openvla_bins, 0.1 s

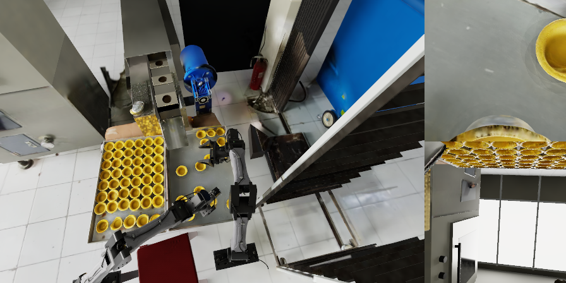R -58 66 959, -94 12 31, -3 90 -44, 76. L -5 307 974, 52 8 85, 57 71 -41, 60. Camera 1062, 0 -50 -87

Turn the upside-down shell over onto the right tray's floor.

128 128 128 128 128 128 212 129 128 129 128 128 128 162
